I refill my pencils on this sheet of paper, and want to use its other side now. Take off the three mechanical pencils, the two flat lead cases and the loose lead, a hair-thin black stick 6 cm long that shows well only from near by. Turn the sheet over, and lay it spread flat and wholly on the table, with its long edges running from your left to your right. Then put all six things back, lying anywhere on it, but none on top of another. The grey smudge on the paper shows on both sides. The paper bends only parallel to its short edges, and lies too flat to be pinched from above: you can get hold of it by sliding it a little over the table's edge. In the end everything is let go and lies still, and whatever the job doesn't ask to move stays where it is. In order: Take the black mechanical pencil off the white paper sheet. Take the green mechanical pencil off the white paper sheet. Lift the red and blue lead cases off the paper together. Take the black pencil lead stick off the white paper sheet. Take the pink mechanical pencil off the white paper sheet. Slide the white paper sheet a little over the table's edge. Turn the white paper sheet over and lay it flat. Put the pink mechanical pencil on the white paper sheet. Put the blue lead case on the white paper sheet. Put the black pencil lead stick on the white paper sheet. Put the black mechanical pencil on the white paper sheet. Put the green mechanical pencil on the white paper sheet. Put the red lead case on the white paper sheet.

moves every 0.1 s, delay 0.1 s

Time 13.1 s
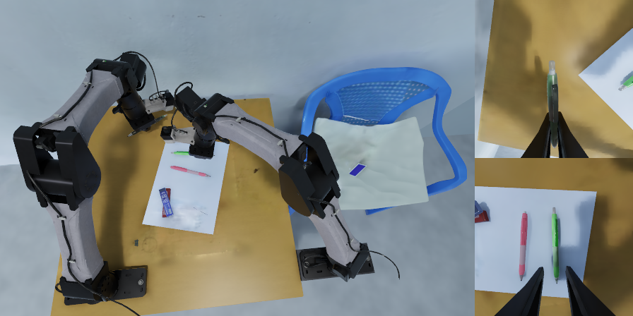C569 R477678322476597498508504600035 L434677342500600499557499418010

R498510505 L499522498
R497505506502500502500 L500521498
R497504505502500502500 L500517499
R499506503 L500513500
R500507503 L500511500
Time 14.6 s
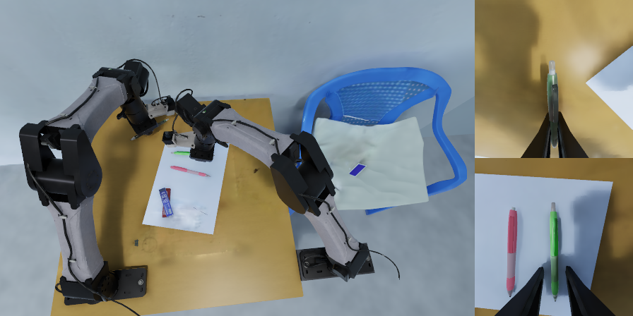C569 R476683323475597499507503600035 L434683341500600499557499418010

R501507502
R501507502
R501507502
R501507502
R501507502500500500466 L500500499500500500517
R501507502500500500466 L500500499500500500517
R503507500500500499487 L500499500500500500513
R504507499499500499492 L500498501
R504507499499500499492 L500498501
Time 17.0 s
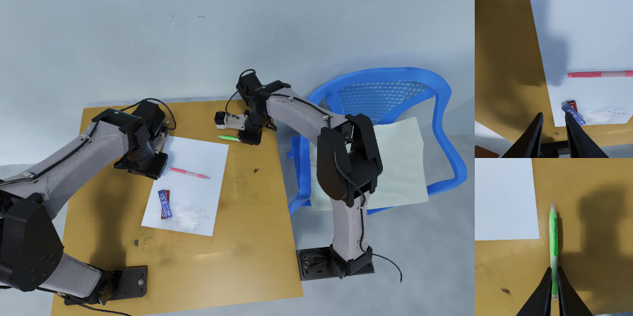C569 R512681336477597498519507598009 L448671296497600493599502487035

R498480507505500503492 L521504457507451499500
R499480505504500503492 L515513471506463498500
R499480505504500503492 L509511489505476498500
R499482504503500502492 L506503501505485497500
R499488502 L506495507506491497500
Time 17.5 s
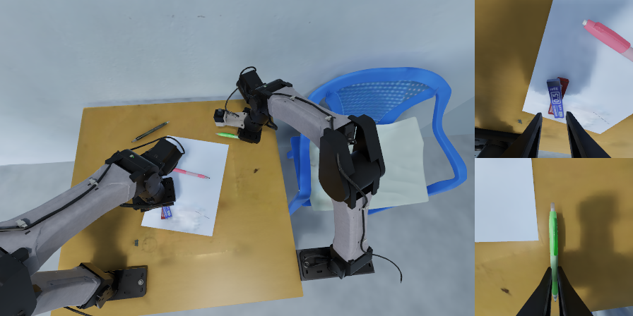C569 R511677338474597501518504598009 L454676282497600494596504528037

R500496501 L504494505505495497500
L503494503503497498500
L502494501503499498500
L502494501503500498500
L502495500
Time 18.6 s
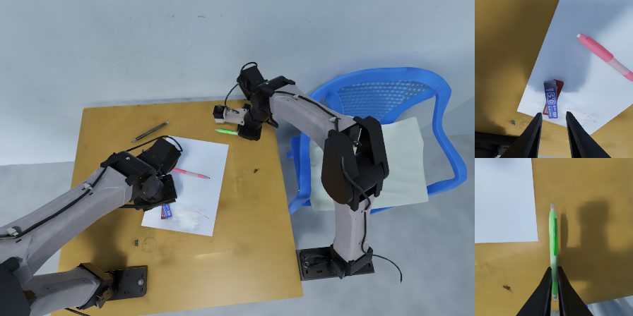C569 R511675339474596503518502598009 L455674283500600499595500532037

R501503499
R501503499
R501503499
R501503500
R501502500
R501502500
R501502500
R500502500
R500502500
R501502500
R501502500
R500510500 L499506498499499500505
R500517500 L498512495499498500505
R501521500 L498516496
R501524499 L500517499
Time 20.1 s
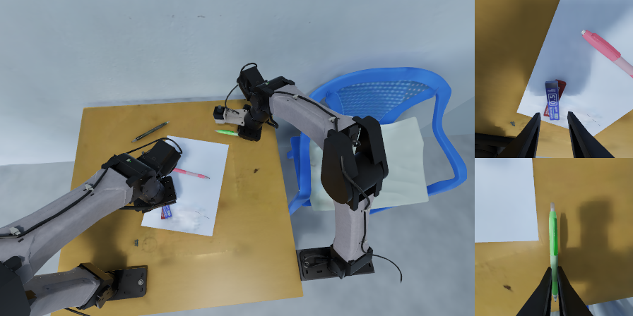C569 R511678337475597501518504598009 L454677282499600498595501532041

R500519501 L502515503
R499514503 L502515503
R498510504 L502514502
R499509503 L501513502
R499509502 L502511502
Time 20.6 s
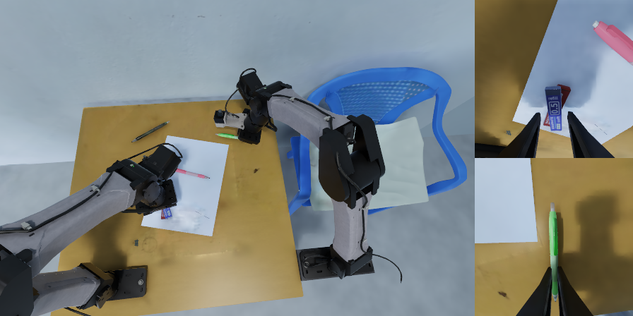C569 R511681338475597501518504598009 L454681282500600499595500532041

R500509501 L501510501
R500509501 L501509500
R500509501 L500508500
R500506501 L500507500
R499504502 L500506499
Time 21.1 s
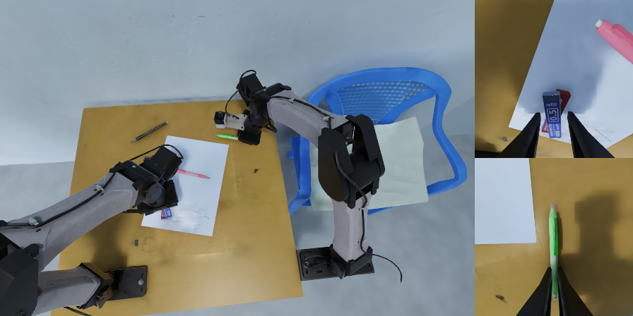C569 R511683337475597501518504598009 L454683283500600500595500532041

R499501502 L500505499
L500505499
L500504499
L500503499
hold
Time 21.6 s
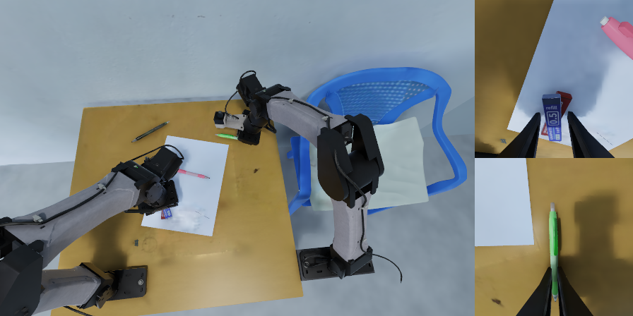C569 R511683338474597502518503598009 L454684282500600499594501533041

hold
hold
R501500499500500500518 L500496500500500500496
R501500499500500500518 L500491500
R501500499500500500514 L500491500500500501469
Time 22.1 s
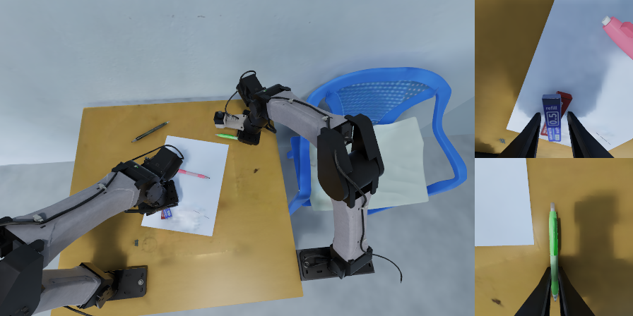C569 R511683338474596502518503598025 L454684282501600499594500534031

L500491500500500501471
L499491499500500501486
L499491500500500501491
L499492500500500501491
L499491500500501501491
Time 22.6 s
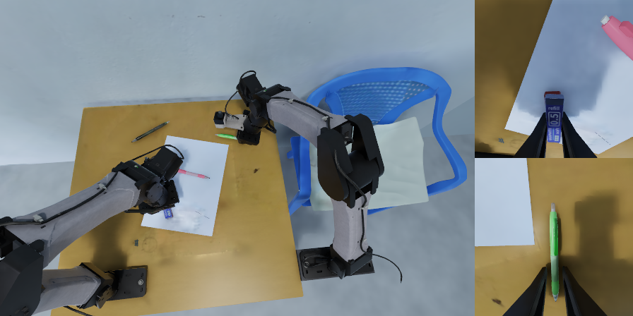C569 R511683338474596502518503598025 L454684282500600498594500534020

R501482498 L498474502
R500465497 L498457504
R490454477500503499500 L485450522501511500490
R479443459501506499500 L470453537501521500490
R469449440502510499500 L454473550499531502490
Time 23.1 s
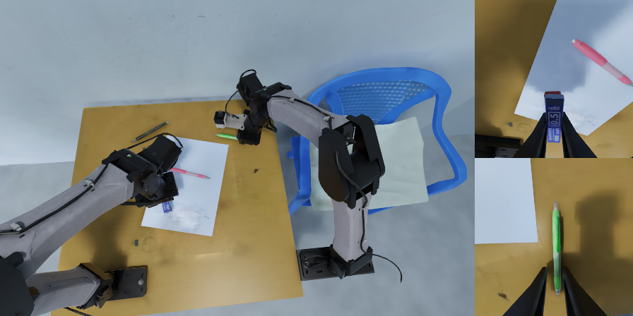C569 R510678335475597501520504598025 L453670290502600502595497530020

R463462425501512498500 L448492554497539503490
R465479422500515497500 L449507556495545504490
R468488429500518497500 L451509559496548503490
R467488435502520498500 L453505563498550502490
R464483438505520500500 L452504564499550501490
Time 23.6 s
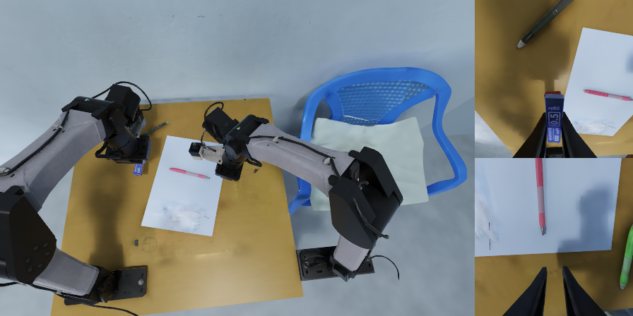C569 R495674300482598498527507596025 L433668316501600500599499489020

R462482439506521501500 L452507562498550501490
R462484438506522502500 L451510559497550502490
R471498455505520502500 L461523543496541502490
R479511471505517503500 L471535526495532501490
R488510492504514503500 L484530505494521501490
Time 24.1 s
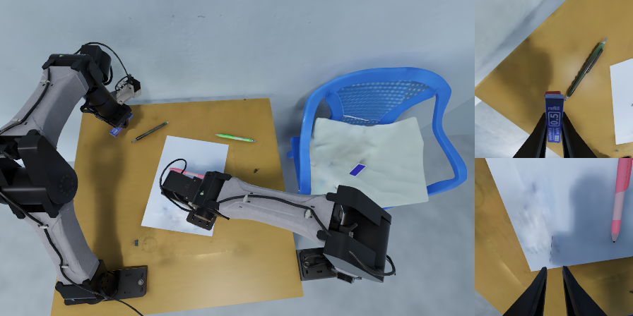C569 R483674274484599502539504592025 L417672342500600502583501445020

R493506504504511502500 L491520500496514501490
R493499506504507502500 L493508500498508501490
R493495506504505503500 L494505501499505501490
R495495505504504502500 L494505500499503501490
R496495504504503501500 L494506500
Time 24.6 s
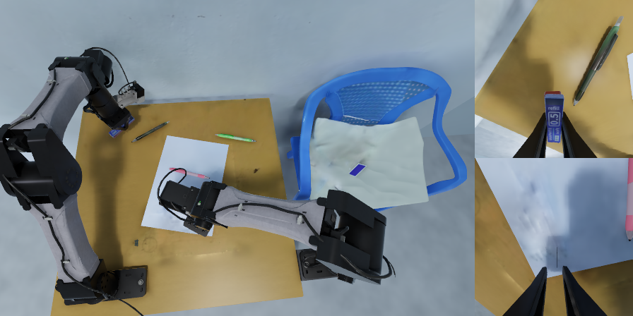C569 R482677274484599504545504589025 L416675342500600499577499436020

R497496504503503501500 L494506499
R497496503502502501500 L495506499
R497496501 L497504500
R497496500
R497496500
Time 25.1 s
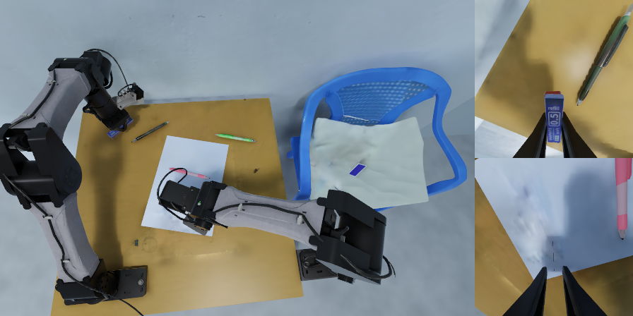C569 R482677275484599507548502587025 L414677341500600498576499435020

R497496499
R497497499
R497497500
R497497500
R497497501
R498498500
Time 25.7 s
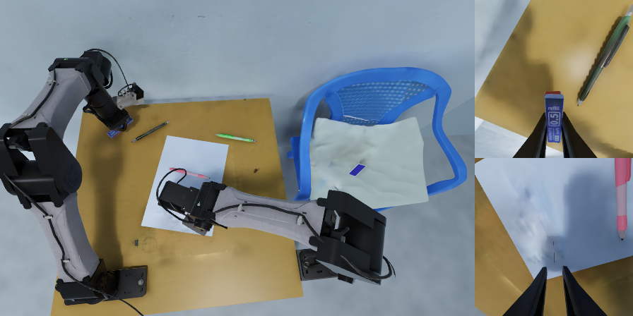C569 R482677275484598507548502588025 L414677342500600498576499435020

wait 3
R499505500 L500508500
R499511501500498500500 L501517500
R499516500 L500522500
R501521500 L500526500
R505524499 L500522501
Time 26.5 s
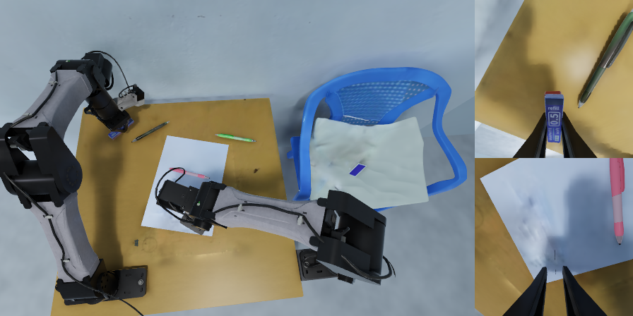C569 R479677276480598508548502588025 L414681341500600497576498435020

R508527497499499496500 L500517502
R509524497499499496500 L500512503
R508520497499499496500 L500510502
R508517497499499496500 L500509501
R508516497499499496500 L500509500
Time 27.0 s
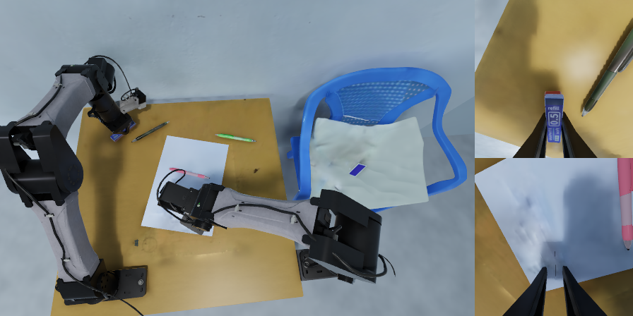C569 R479679276479597509548502588025 L414682341500600498576499435020

R509516497499498496500 L500509500
R509516497499499496500 L501508500
R509514497499499496500 L501506501
R505508498499499497500 L500503502
R502502500 L500501502
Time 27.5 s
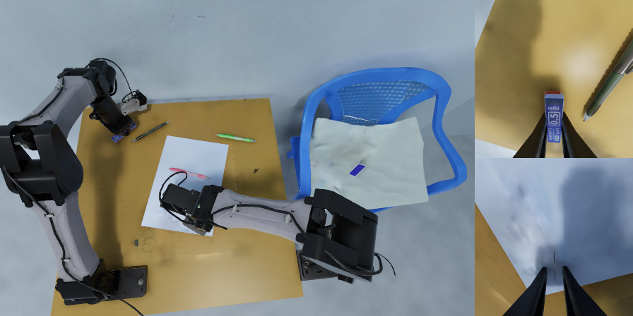C569 R481683275482598508548502588025 L414684341500600498576499435020

hold
hold
hold
hold
hold
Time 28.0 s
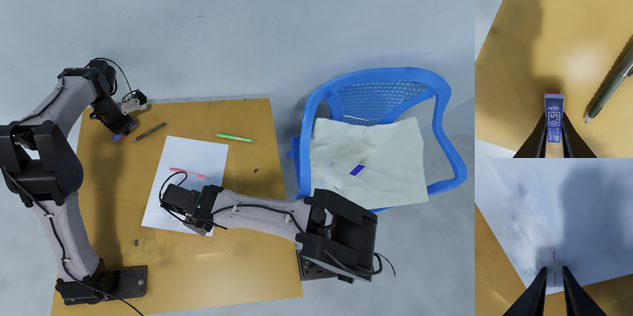C569 R481683275482598508547502588025 L414684342500600499576499435020

R501501500500500499495 L501500499500500500509
R501501500500500499495
R501501500500500500495
R501501499499500500495
R501501499499500500495
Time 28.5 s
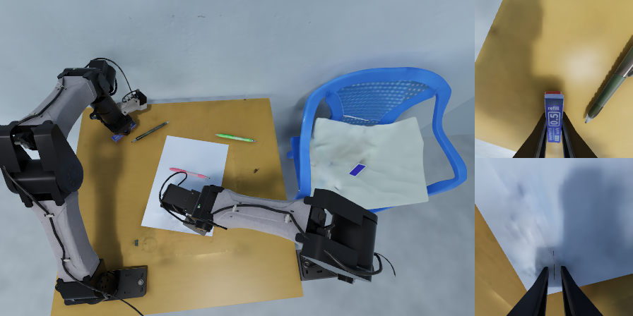C569 R481683275483598508547501588018 L414684342500600499576499435020

R501501499499500500495
R501501499499500500495
R501501499499500500495
R501501499499500500495
hold
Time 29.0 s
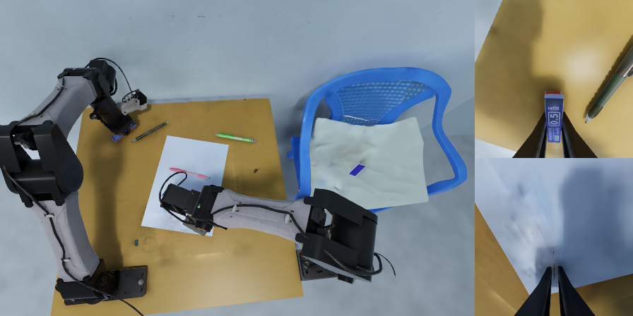C569 R481683275482598508547501588009 L414684342500600499576499435020

hold
R501501498
hold
hold
R501501499500500499495
R501501499500500499495
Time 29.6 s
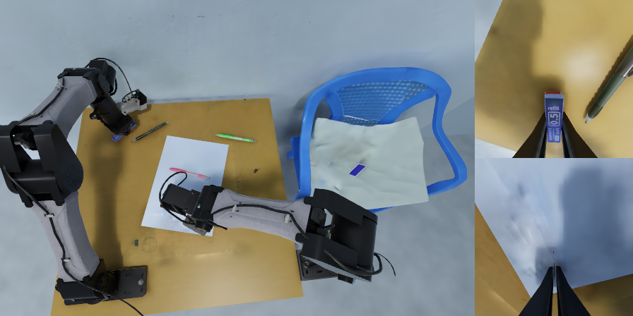C569 R481683275482598508547501588002 L414684342500600499576499435020

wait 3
R501501500500500500509
hold
R501484500 L500501499
R502469499 L500501498
R516454491500504500500 L500502498
R529441483500509501500 L500503499
R546447472501514504500 L500503499
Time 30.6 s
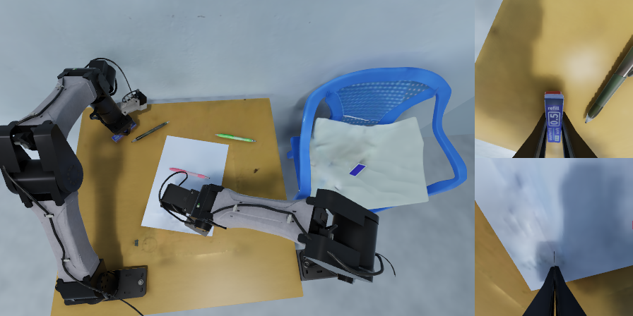C569 R485679273487599506548501588002 L414684342500600499576500435020

R559462465502519504500 L500504498
R558495469502519502500 L500504498
R546518478502518502500 L500504499
R522522492503514504500 L500504499
R500514502505510508500 L500504498
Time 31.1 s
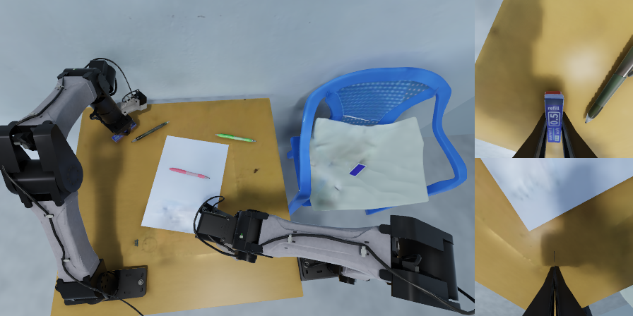C569 R510680259495600506561498580002 L414684342500600499576500435020

R481503508506507512500 L500504499
R479504509506505512500 L500504499
R484502507505504509500 L500504499
R488498506504504507500 L500504499
R490497506504503506500 L500504499
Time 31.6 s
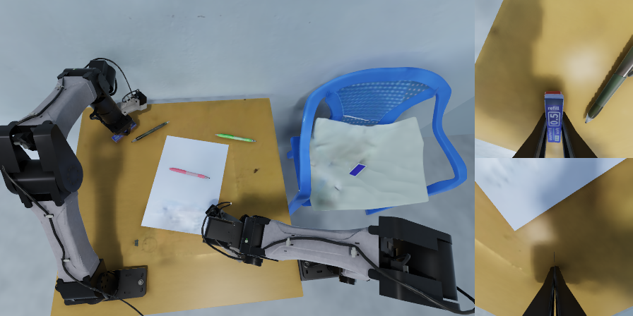C569 R508683260490599508563500577002 L414684342500600499576500435020

R490497506504503506500 L500504499
R490497505504503506500 L500504499
R490497506504503506500 L500504499
R490497506503503506500 L500504499
R490497506503503506500 L500504499
R495498503502501503490 L500504499
R501499500500500500499 L500504499
R501499500500500500514 L500504499
R500499500500500500513 L500504498
R499499501501500501509 L500504498
L500504499
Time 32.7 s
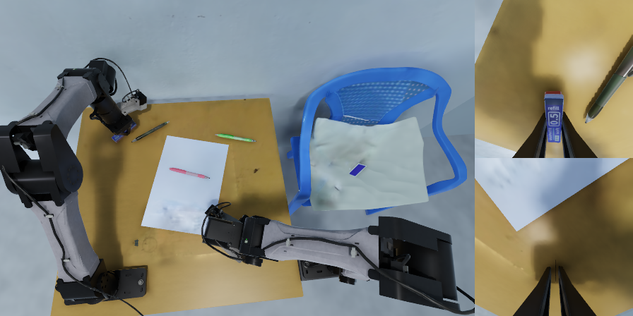C569 R508683259489599507563501577013 L414684342500600499576500435020

L500504499
L500504499
R500483502 L500504499
R500467502 L500504499
R490451514501497501500 L500504499
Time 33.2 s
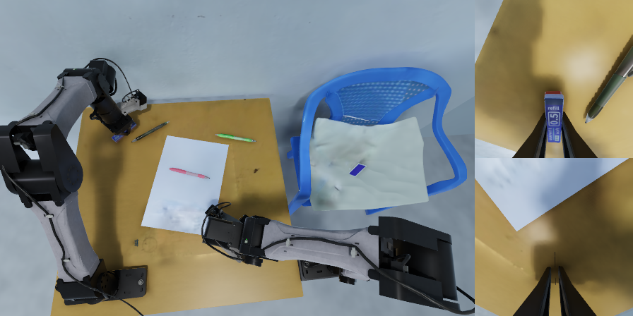C569 R509683259492599507563500577013 L414684342500600499576500435020

R477436527502494504500 L500504499
R463446543502489506507 L500504499
R460465552501485504507 L501504499
R460487554500481500509 L500504499
R459495553500479500505 L500504499
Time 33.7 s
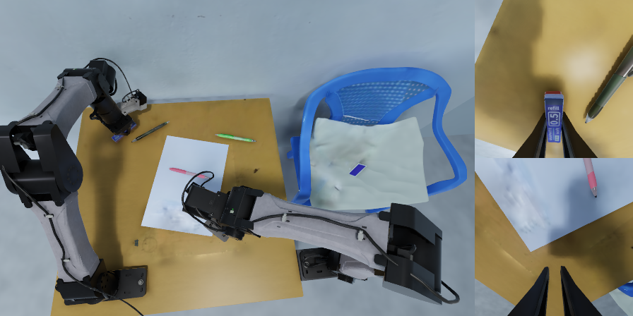C569 R494670276487599508556500583022 L414684342500600499576500435020

R454491553500478503507 L500504499
R451486555501478505505 L500504499
R450487555501477505508 L500504499
R453491554500476505505 L500504499
R467503539499481503500 L500504498
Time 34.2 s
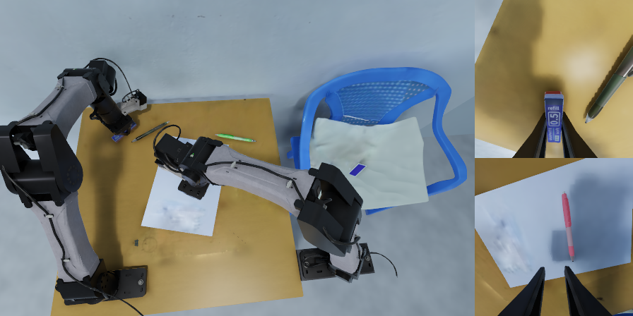C569 R473672301483598506535500594033 L414684342500600499576500435020

R479514524499486502500 L500504499
R493509507498491501500 L500504499
R494498501499494502500 L500504499
R492486502500497504500 L500504499
R492482503501498505500 L500504499
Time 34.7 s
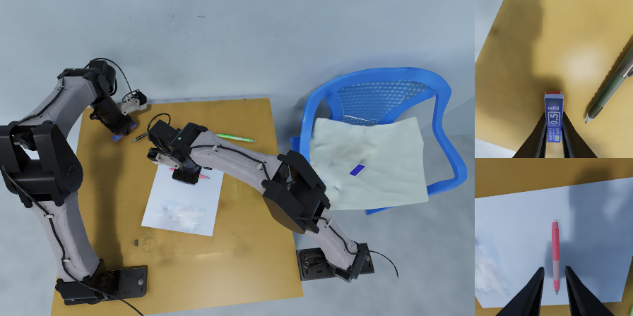C569 R470680306485599502525501597033 L414684342500600499576500435020

R493483503501499505500 L500504499
R494484502500499504500 L500504498
R494485502501500504500 L500504499
R496487502501500503500 L501504498
R499491501 L500504499
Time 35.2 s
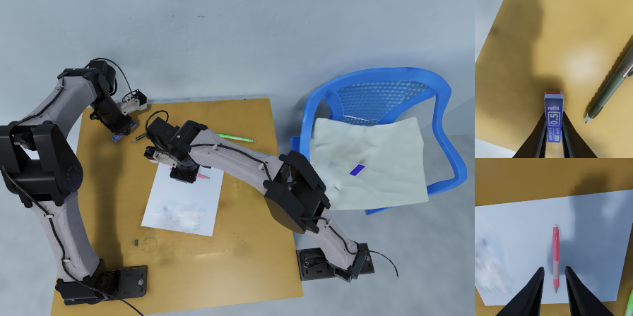C569 R468678306483598502524502597033 L414684342500600499576500435020

R500492501 L500504499
R499492501 L500504499
R499492502 L500504499
R499493502 L500504499
R499493502 L500504499
R499494501 L500504499
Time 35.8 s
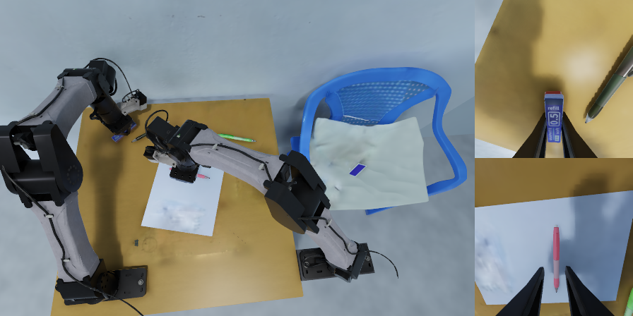C569 R468677306483598502524502597033 L414684342500600499576500435020

R500495501 L500504499
R500497501 L500504499
L500504499
L500504499
R500502500 L500504499
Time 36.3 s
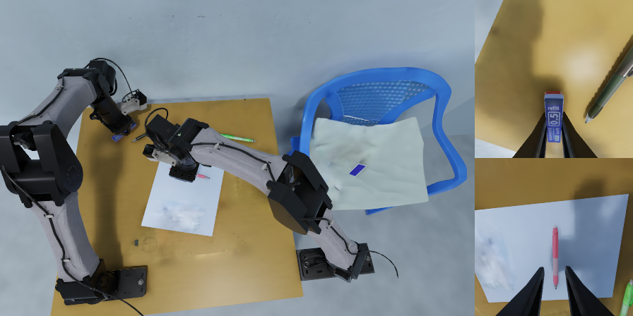C569 R468675307481598503524502597033 L414684342500600499576500435020

R500502500 L501504499
R500502500 L500504499
R500502500 L500504499
R500502500 L500504499
R500502500 L500504499
R501508501 L500504499
R503514501 L500504499
R503520501 L500504499
R503524500 L500504499
R500521501 L500504499
R497519502 L500504499
R497517502 L500504499
